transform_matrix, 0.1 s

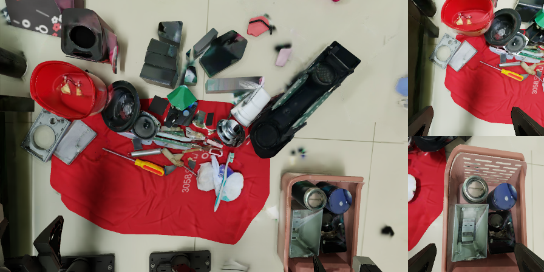R 136 -527 228, 50 -13 -85, 0 -99 15, 91. L 280 102 296, 46 0 -89, 0 -100 0, 92. Camera 464 -167 693, -7 -9 -99, 1 -100 9
right matrix: 0.864 0.003 0.503 0.136 0.080 -0.988 -0.132 -0.527 0.497 0.155 -0.854 0.228; gripper: 0.091
left matrix: 0.887 0.002 0.462 0.280 0.001 -1.000 0.004 0.102 0.462 -0.003 -0.887 0.296; gripper: 0.092

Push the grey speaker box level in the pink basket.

right matrix: 0.853 0.007 0.522 0.135 0.089 -0.987 -0.133 -0.526 0.515 0.160 -0.842 0.234; gripper: 0.092
